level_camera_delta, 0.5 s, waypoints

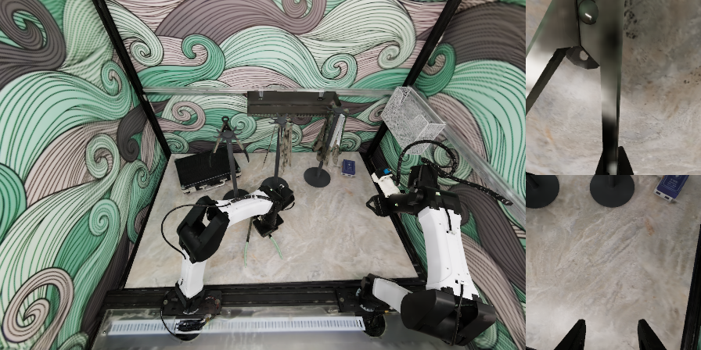R 399 624 410, -16 83 54, 96 0 29, 44. L 30 801 384, 0 100 2, 84 0 55, 6. Camera 865, 1 76 65, 100 -1 0

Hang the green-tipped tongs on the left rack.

R500500500500500500501 L462371537567508506494
